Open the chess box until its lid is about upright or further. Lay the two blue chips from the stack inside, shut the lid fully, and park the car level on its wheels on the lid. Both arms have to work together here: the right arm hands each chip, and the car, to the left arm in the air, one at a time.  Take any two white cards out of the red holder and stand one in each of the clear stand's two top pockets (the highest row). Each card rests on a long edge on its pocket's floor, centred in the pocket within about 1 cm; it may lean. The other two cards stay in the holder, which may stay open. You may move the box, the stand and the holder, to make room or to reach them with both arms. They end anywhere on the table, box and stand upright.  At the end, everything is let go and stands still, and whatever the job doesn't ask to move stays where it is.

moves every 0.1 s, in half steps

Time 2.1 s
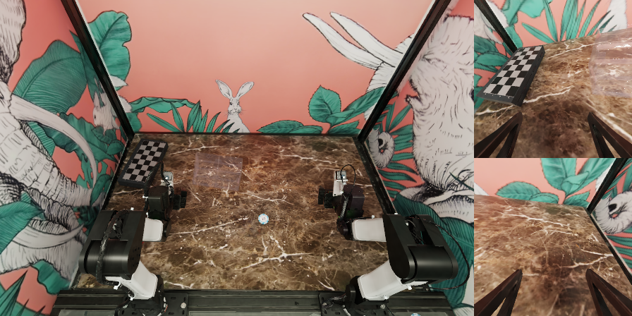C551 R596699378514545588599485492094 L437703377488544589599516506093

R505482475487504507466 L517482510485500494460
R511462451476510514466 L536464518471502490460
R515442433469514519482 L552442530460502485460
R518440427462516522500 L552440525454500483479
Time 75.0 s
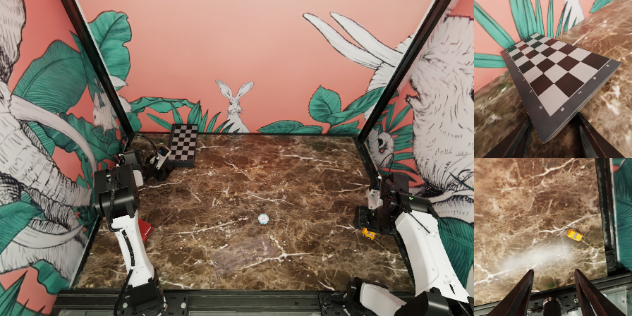C551 R606685334509596525597497475060 L427715418545547576578520441061

L484430565566486570504
L486432561564486570500
L487436559562488569500
L489438556560488568500
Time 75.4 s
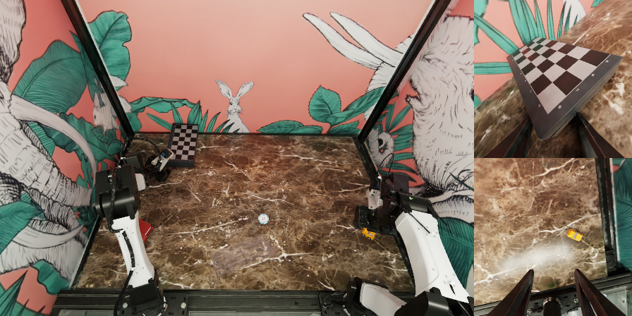C551 R606685334509596525597497475060 L428714418540544581575535444060

L493440553560490568500
L493442553554490563500
L493444553548490557500
L495448545540492550514
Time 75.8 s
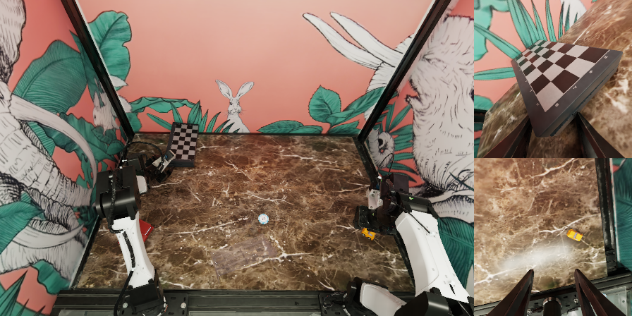C551 R606685334509596525597497475060 L428713418537541583572544446060

L496452535536494546512
L499460527530496536507
L504470518524500523500
L504474514519500515500
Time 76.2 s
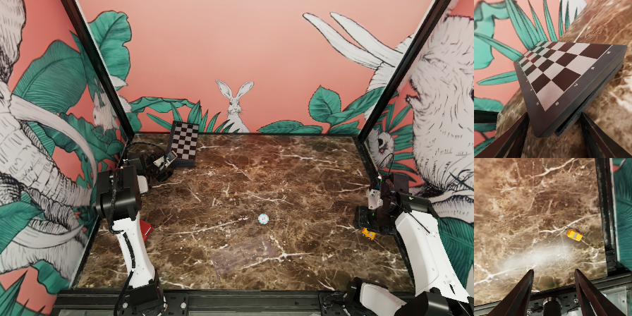C551 R606685334509596525597497475060 L428712418533541585567554448072

L504480509515502513500
L504482505513504510500
L507486499510506506500
L505488498509506505500
L505488498509504508500
L505488498509504508500
L504488500509504505500
L505488498509504505500
L505488498509504505500
L505488498509504505500
L504488500509504505500
L505488498509504505500
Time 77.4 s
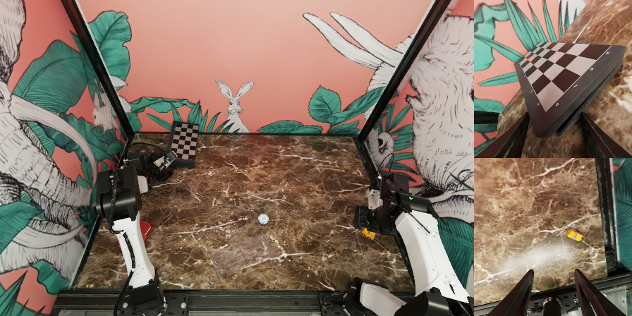C551 R606685334509596525597497475060 L428712418533540585566555449072

L504488500509504505500
L504490500507504504500
L504490500507502504500
L504490500507502504500
L504490500507502504500
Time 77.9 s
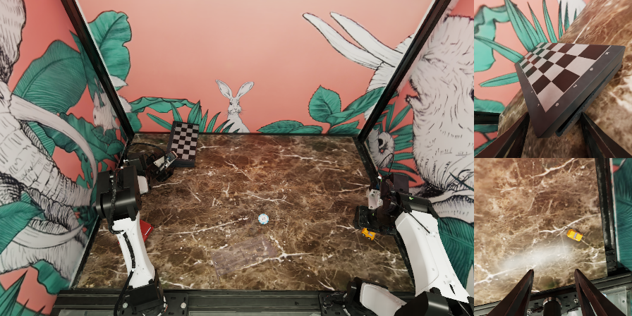C551 R606685334509596525597497475060 L428712418533540586566555449072

L503490499507502504500
L504490500507502504500
L504490500504502505500
L503492499
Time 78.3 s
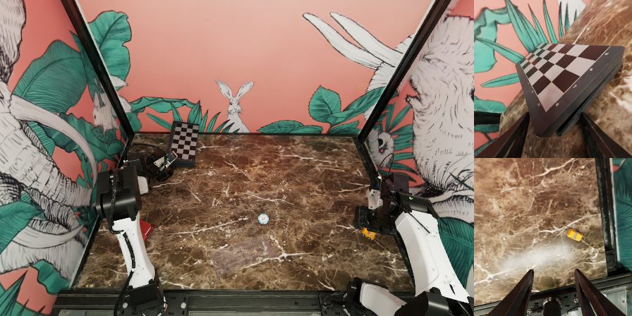C551 R606685334509596525597497475060 L428711418533539586565556449072

L503492499
L503492499
L503492499
L503492499
L503494499
L503494499
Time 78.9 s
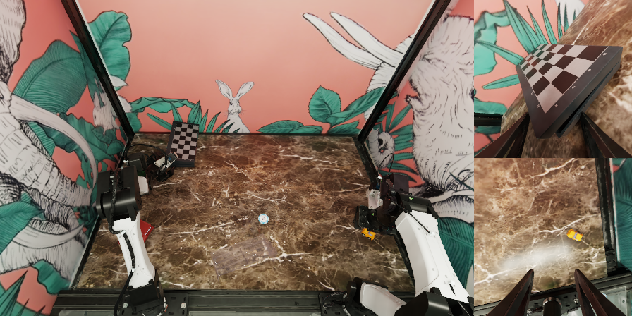C551 R606685334509596525597497475060 L428711418533539586564558449072

L500494500
L500494500
L500494500
L500494500
L500494500
L500494500
L498494499
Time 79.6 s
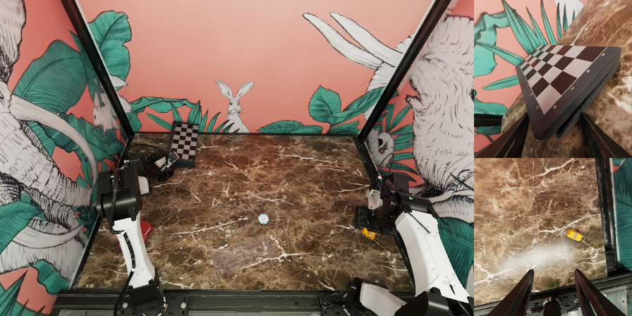C551 R606685334509596525597497475060 L429711418533539586563559449072

L498494499
L496496500
L496498500
L496498500
L481492478
L467484456
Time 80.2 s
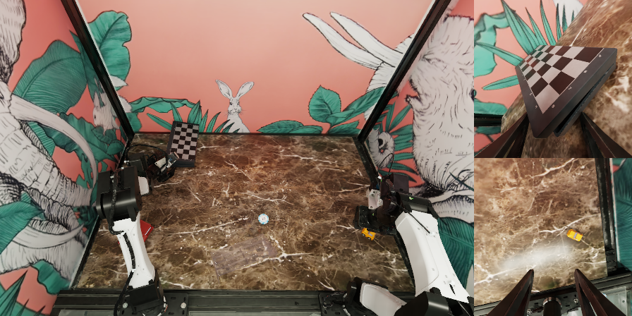C551 R606685334509596525597497475060 L429711416533539586563558449072

L472484461
L475478472498496487495
L487482479490492476495
L499488474482486462490
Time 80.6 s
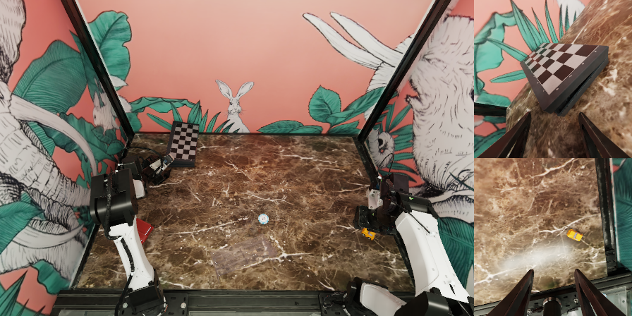C551 R606685334509596525597497475060 L425708412531539586565557450068

L499488474478482453490
L499490477477478448490
L498492478473476446490
L498494478471476445490
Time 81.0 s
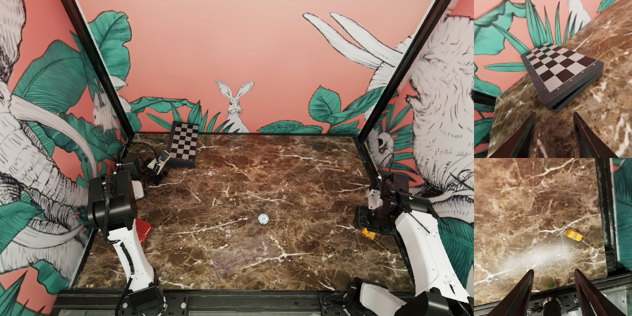C551 R606685334509596525597497475060 L426706409531541586581536453051

L499494481471476445491
L501496482472474443495
L503502483471474442500
L501504487475472442500
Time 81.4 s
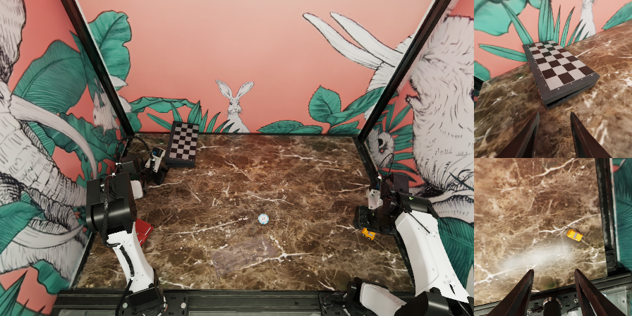C551 R606685334509596525597497475060 L427704407531544585591513460045

L500502491479470444500
L501500494485468445500
L500494500488466447500
L496488507495464449500
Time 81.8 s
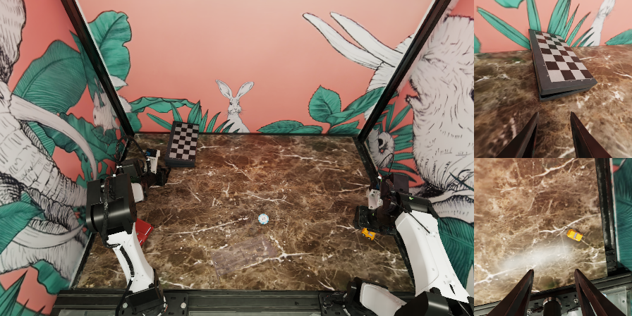C551 R606685334509596525597497475060 L427707405530546584595486474045

L496484511498462451500
L495482513498460451500
L492482514498460451500
L491482516498460451500
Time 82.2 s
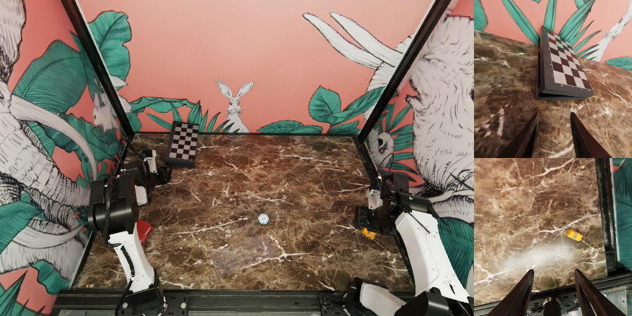C551 R606685334509596525597497475060 L428707405524543587592461494045

L489484515500460452500
L490486513500460452500
L490490513498460451500
L490492513498460451500
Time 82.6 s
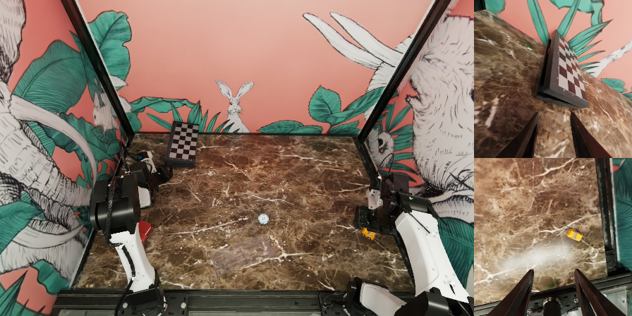C551 R606685334509596525597497475060 L429707406518541589580441511045

L490492513497460452500
L490496513497460452500
L489498512495458451500
L489498512495458451500
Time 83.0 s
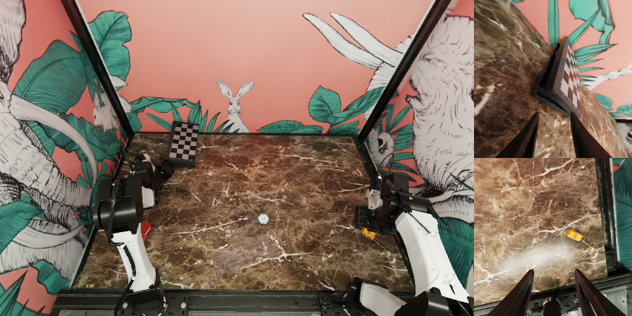C551 R606685334509596525597497475060 L430707407512541590562426526045

L488500509495458451500
L488500509495458451500
L488500509496458450500
L488500509496458450500
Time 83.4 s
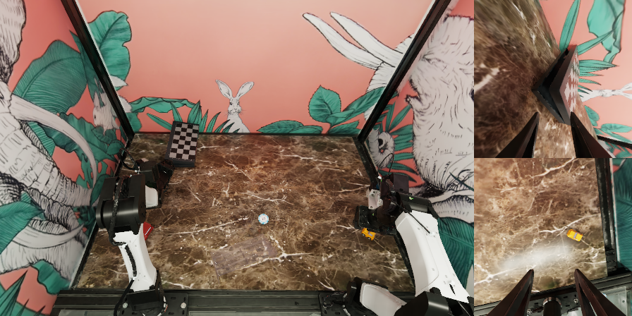C551 R606685334509596525597497475060 L431707407505543590538416538045

L488500509495458451500
L487500507497468464500
L485498506498478478500
L484496507500486488500
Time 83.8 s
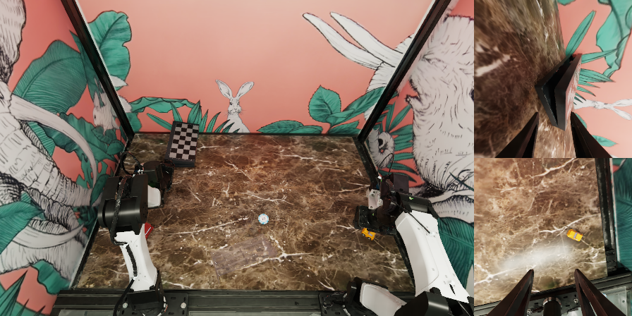C551 R606685334509596525597497475060 L431708407501545590520412543045

L487496507499490493500
L487494507500494496500
L489492507502494497500
L491492508
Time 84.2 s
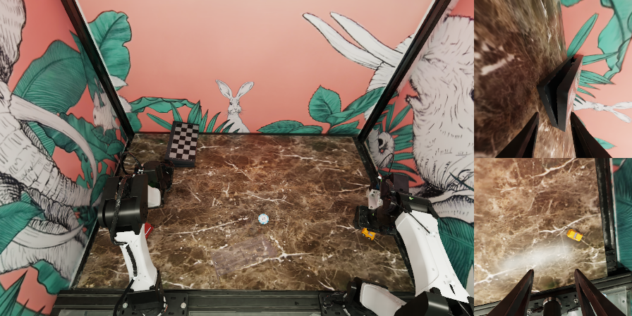C551 R606685334509596525597497475060 L431709407500545589517412545045

L491492508
L489490507
L491490508
L491492508
L491492508
L491492508
L489488524
L490486538
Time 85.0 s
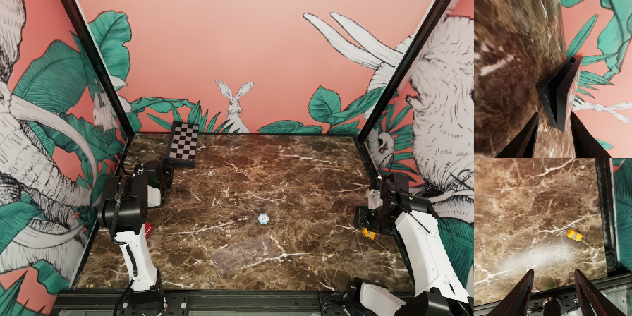C551 R606685334509596525597497475060 L430707408500545589517412544045

L491488552
L493502553
L497526546493498501495
L498540540489500503495
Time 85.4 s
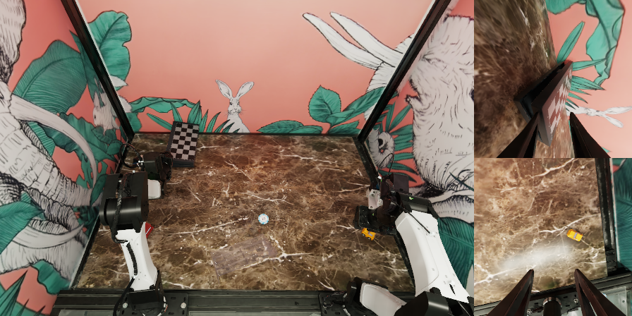C551 R606685334509596525597497475060 L429703415497542591517411542042

L506524533491508516495
L514504533497516530500
L522478531503522543500
L526450531510528552500
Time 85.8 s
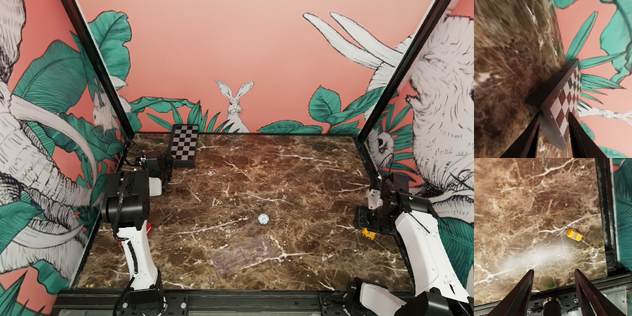C551 R606685334509596525597497475060 L429708415496550587525417549039

L532436532512530553500
L538422531515532555500
L544412532517534555500
L546402533520534555500
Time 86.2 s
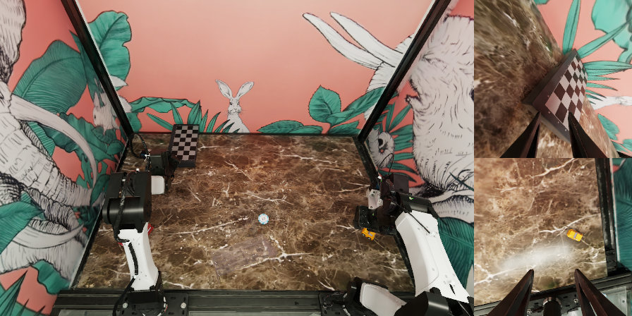C551 R606685334509596525597497475060 L434704416496551586554429545039

L545402535520532555500
L537426521512528555500
L529456510504524558500
L529472505500522557500
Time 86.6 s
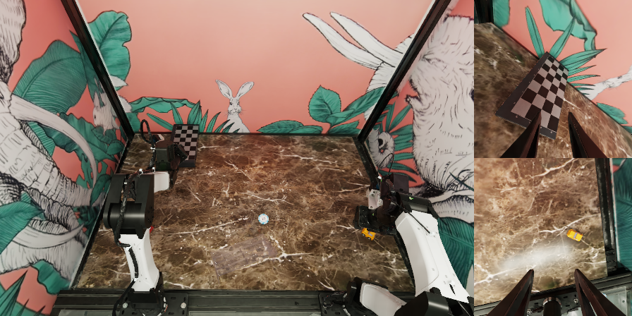C551 R606685334509596525597497475060 L442693419499543590576442529039

L531472506500522557500
L535466508503522557500
L535466508503520557500
L536468509503520557500
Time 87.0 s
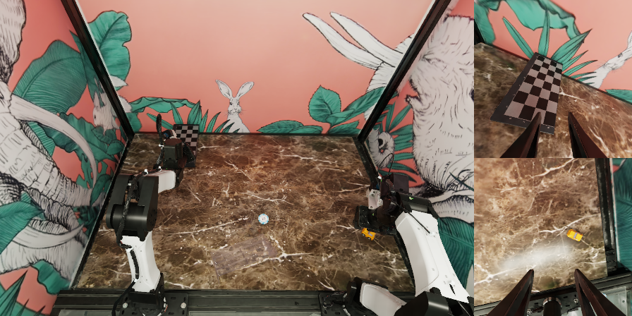C551 R606685334509596525597497475060 L450691419499543590591463519039

L536474509503520557500
L536476509503520557500
L536482509503520557500
L538486510503520557500
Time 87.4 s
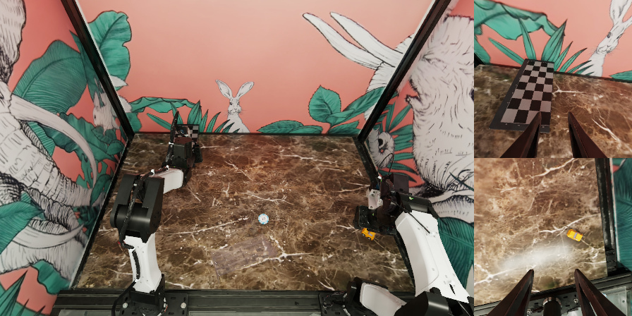C551 R606685334509596525597497475060 L458689419499543590599488507039

R471500507497490501495 L534490510503518552500
R441502515493480501495 L527498509503516548500
R422504520491474500500 L522506510501514542500
R419502521491474500500 L521512512501512539500
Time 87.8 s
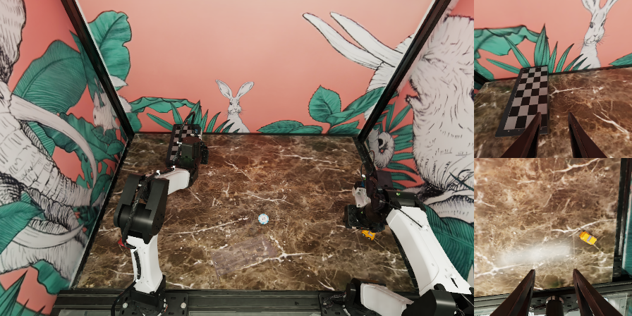C551 R598686336505597523599498487056 L463687418499541591600507498038

R424498521492478498500 L523516513501512539500
R425496522493478496500 L525522512501512539500
R424496521493478496500 L525530512499512538500
R424498521491478495500 L523530513499512538500
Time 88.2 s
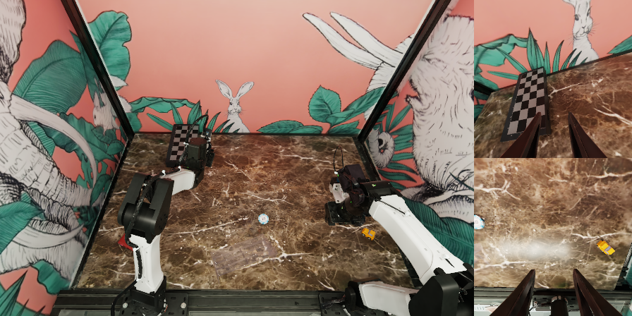C551 R581687340502598519600497506056 L469689418499541591596526489038

R426498520490478497500 L521526516502512538500
R425500522490478497500 L521524516502514538500
R424500521490476497500 L522526517503514539500
R420500519492476498500 L522526517503514536500
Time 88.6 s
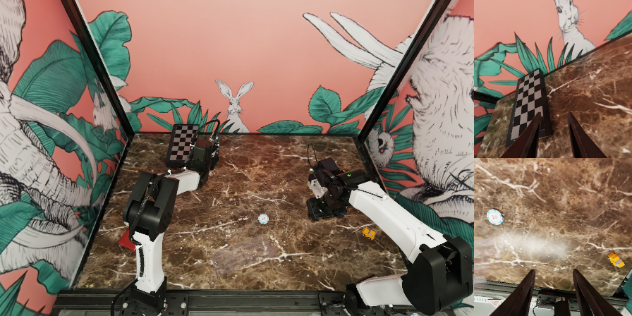C551 R568687344500599514598497522056 L473692418499542591589543481038

R420504519492474498500 L522528517504514537500
R419508517490472497500 L521528516504514537500
R422510516489472499500 L518528517504512537500
R422518516488472500500 L520532518505514540500
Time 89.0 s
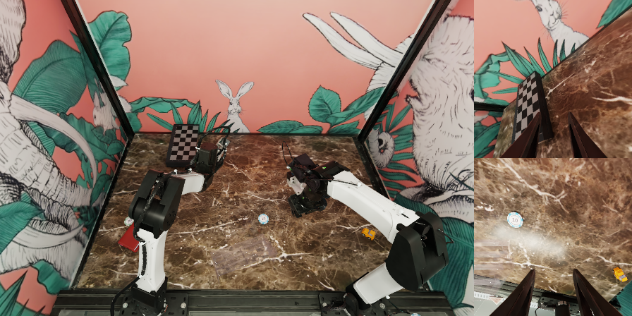C551 R554689348500599511593496536056 L477696418499542591578557474038

R423526514487470502500 L521534519503516543500
R442522509490476501500 L515528518504514534500
R443530507487476502500 L514532515504516537500
R439534511488474505500 L514534515505516540500
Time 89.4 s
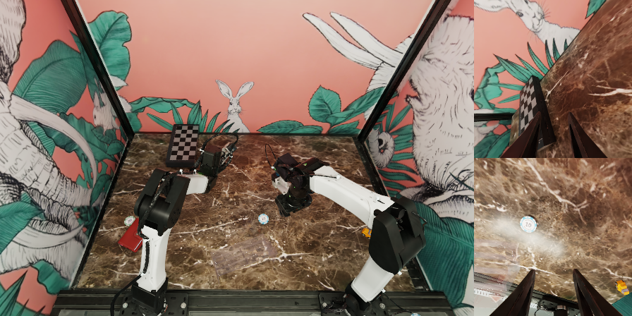C551 R545693350499600505588499547056 L480700418500541591564570468038

R432542514487472507500 L516542516505518544500
R434544511487472507500 L515546513503518543500
R445536508490476506500 L511538513504516537500
R460520505494484506500 L506522515504510525500
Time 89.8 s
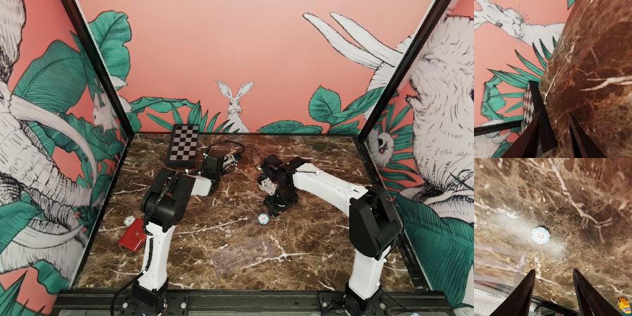C551 R536700352497600499582503557056 L482705418500542591546581463038

R466514504494486506500 L503516515505506519500
R470514504493486505500 L504518514504504514500
R469518503494486503500 L504520514502504513500
R473520499492488502500 L505522512503504511500
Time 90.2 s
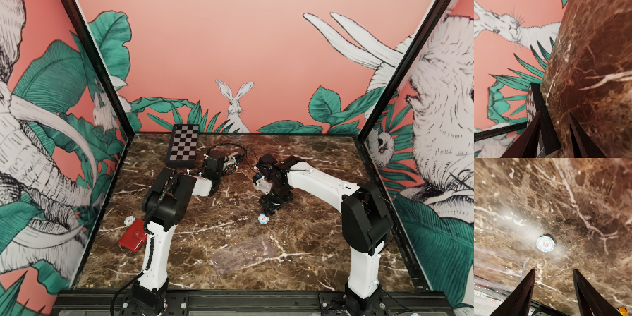C551 R532702354495600498579505561056 L483706419500541591539584462038

R475518495492490502500 L503520511502504508500
R476514498494490503500 L503518511502502508500
R478514499494490503500 L503520511502502508500
R479516497495490502500 L503522511502502508500
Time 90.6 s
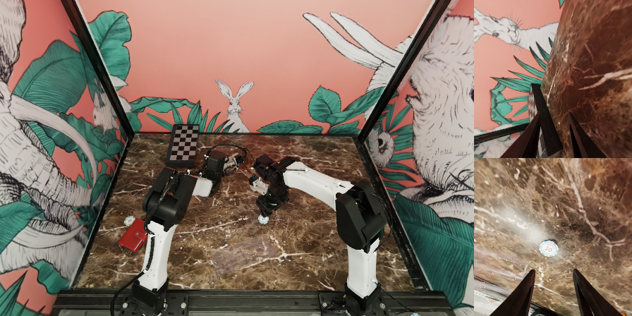C551 R530704355495600496577506563056 L483706419500540592535586462038

R481512496495492502500 L503522511
R485510494495494502500 L501520510
R489506496495494502500 L501516510
R491504495495496502500 L501516510
